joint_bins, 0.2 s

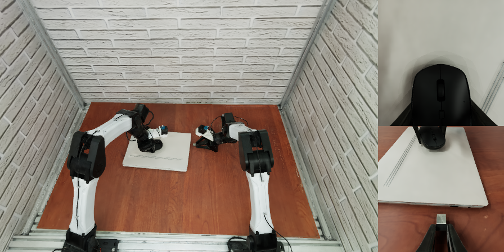R joints 8 138 96 -33 -59 -73, 460 -99 18, 3 87 -49, 100 -3 0, 13. L joints -17 129 103 -55 14 57, 440 128 33, 8 -28 -96, -96 -26 0, 58. Camera -133 -76 900, 63 2 -78, 2 -100 -2

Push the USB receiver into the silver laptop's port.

129 129 128 131 129 130 0 128 128 125 131 127 128 137
